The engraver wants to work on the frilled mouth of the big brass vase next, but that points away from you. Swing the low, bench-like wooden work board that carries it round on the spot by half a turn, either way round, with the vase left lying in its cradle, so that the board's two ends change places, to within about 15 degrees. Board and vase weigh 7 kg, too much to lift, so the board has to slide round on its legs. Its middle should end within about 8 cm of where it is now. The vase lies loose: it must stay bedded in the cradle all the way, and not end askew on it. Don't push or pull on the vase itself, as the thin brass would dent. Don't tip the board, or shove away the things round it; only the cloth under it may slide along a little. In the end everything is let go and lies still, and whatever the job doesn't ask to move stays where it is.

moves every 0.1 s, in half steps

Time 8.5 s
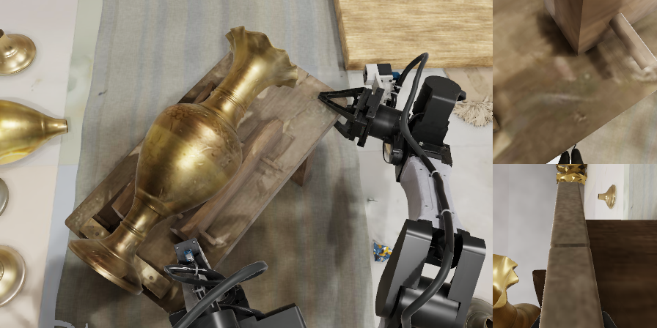C563 R538677374409505542506600500032 L487683294483578560593493535000

R567480415500506507490 L396472546516484527500
R557478408500506507490 L391472550515482528500
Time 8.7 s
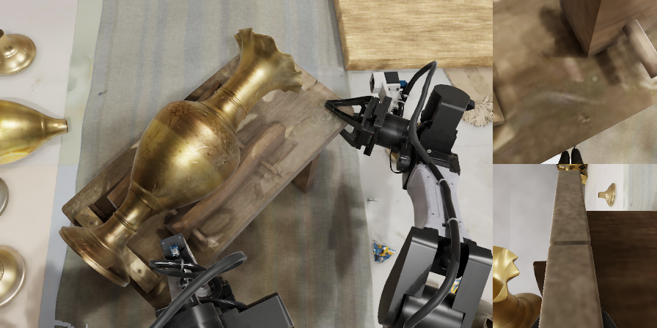C563 R540677369410505543505600500031 L483683295482580558593495537000

R551478395500510504490 L380472557515478528500
R544476391501510506490 L377470562518478532500
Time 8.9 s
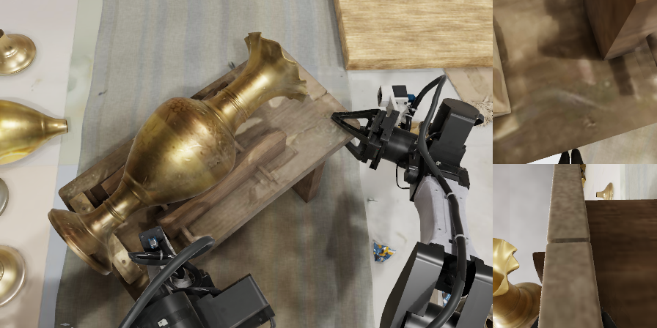C563 R542677363411506545506600498032 L476683297479581555591496541000

R535476390504510505490 L384470569519480533500
R527474392503508507490 L389472572518480535500
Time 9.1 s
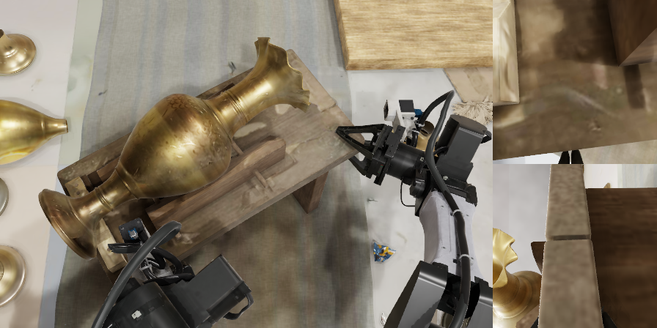C563 R543677356412507548506600497032 L470683299477582553590497544000

R516474390503508507490 L397474579517482534500
R508474392503508507490 L406476583515482533500
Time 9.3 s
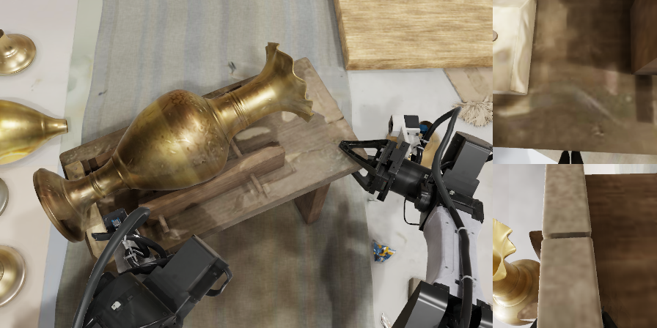C563 R544677349414507550506600496032 L464684303474582551588499547000

R499472391505508508490 L415478588515486528500
R491472393505506508490 L424480592514488523500
